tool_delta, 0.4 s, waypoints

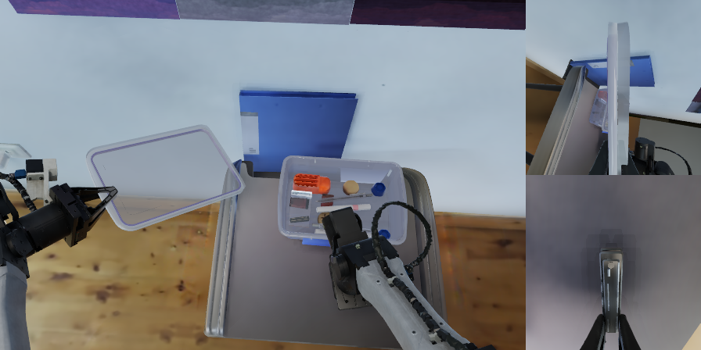R 151 880 172, 5 100 3, 11 2 -99, 14. L -271 665 287, 63 42 65, 40 -90 19, 9. Camera 919, -2 90 43, 100 2 0

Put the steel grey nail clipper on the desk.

R498504522497500499486 L500500500500500500491
